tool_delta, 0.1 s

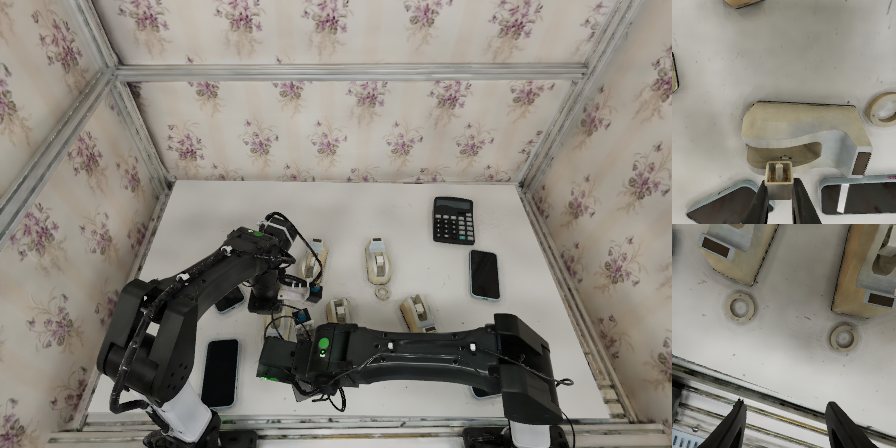R -29 758 249, -10 95 28, 93 -1 36, 57. L -132 787 407, 2 100 5, -6 5 -100, 17. Camera 870, 1 77 64, 100 -1 0

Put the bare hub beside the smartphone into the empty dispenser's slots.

R500499502500500500501 L500502512495498500494
